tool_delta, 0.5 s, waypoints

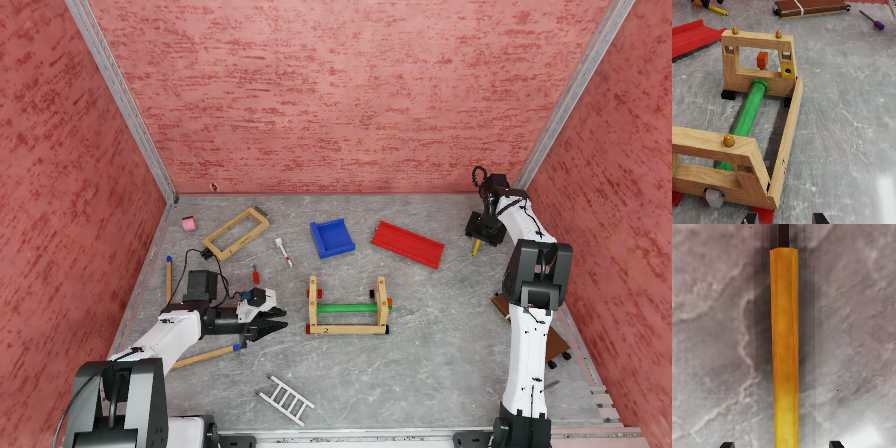R 441 857 650, 12 96 24, 88 1 -47, 42. L -113 749 341, 92 34 18, 20 -1 -98, 24. Camera 885, 1 77 64, 100 -1 0

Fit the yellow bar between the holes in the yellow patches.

R498502512500499500501 L500500500500500500501
